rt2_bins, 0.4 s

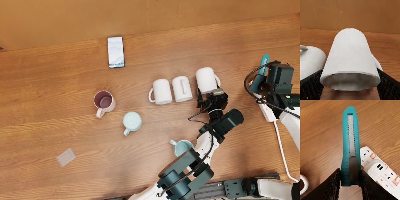R 403 -345 147, 49 -29 -82, -51 -86 0, 32. L 412 -155 82, 96 -1 -29, 1 -100 5, 77. Camera 225 124 957, 20 -3 -98, -15 -99 0

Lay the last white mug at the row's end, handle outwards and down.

0 128 128 128 128 128 128 255 126 131 116 132 131 128 164
